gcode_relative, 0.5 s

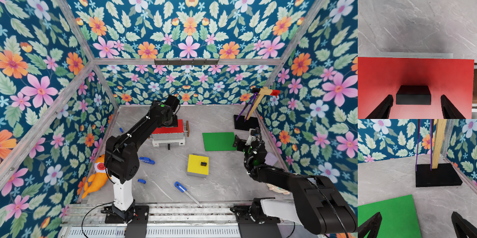R 362 -330 127, 93 -20 -31, -21 -98 -1, 93. L 432 127 173, 42 2 -91, 6 -100 1, 67. Camera -44 63 804, 63 0 -77, 0 -100 0

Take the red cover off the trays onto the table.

T2 G91 G1 X1.3 Y0.4 Z-2.9 A0.0 B0.0 C0.0 S65.9
